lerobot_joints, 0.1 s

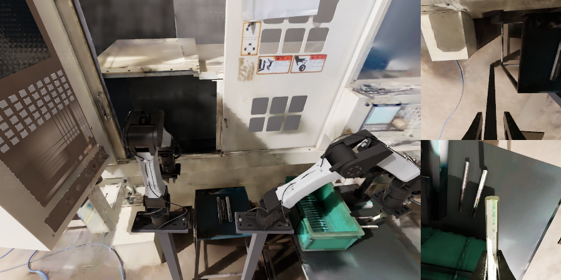R joints -87 128 98 -51 0 -16, 27 -654 175, 1 -14 -99, -94 -33 4, 12. L joints 1 95 37 -30 0 -3, 233 199 127, 4 1 -100, 6 -100 0, 26. Camera -410 1 890, 78 1 -62, 1 -100 0
{"right_j1.pos": -86.7, "right_j2.pos": 128.3, "right_j3.pos": 97.7, "right_j4.pos": -51.2, "right_j5.pos": -0.3, "right_j6.pos": -16.3, "right_grip.pos": 13, "left_j1.pos": 0.8, "left_j2.pos": 94.6, "left_j3.pos": 36.8, "left_j4.pos": -29.8, "left_j5.pos": -0.2, "left_j6.pos": -2.7, "left_grip.pos": 28}

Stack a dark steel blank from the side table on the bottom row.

{"right_j1.pos": -84.0, "right_j2.pos": 112.2, "right_j3.pos": 85.5, "right_j4.pos": -52.2, "right_j5.pos": -3.1, "right_j6.pos": -19.7, "right_grip.pos": 0, "left_j1.pos": 0.8, "left_j2.pos": 94.6, "left_j3.pos": 36.8, "left_j4.pos": -29.8, "left_j5.pos": -0.2, "left_j6.pos": -2.7, "left_grip.pos": 28}
